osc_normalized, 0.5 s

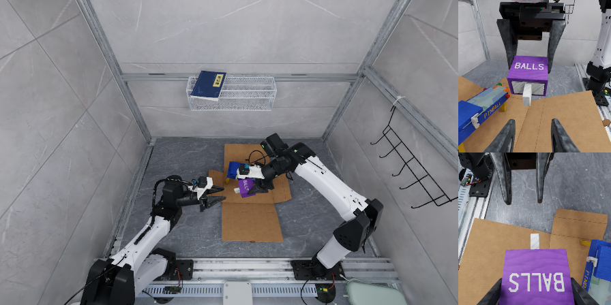R 249 -17 250, -8 64 -77, 99 14 1, 58. L 221 87 236, 18 -98 -9, -98 -18 2, 35. Camera -114 64 889, 64 -1 -77, 0 -100 1

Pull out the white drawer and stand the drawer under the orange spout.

[-0.001, -0.001, 0.003, 0.006, -0.005, 0.002, 0.04, 0.000, 0.000, 0.000, 0.000, 0.000, 0.000, 0.26]
